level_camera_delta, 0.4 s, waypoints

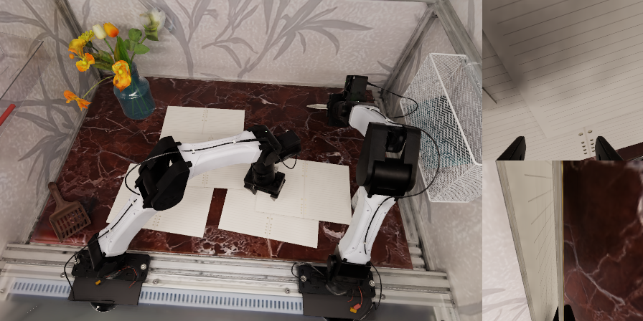R 323 762 688, -2 71 71, -4 70 -71, 2. L 89 807 386, 12 99 -10, 90 -15 -41, 58. Camera 860, 2 85 53, 100 -2 0

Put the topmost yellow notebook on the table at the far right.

R511490509505504496498 L500499500501499501501
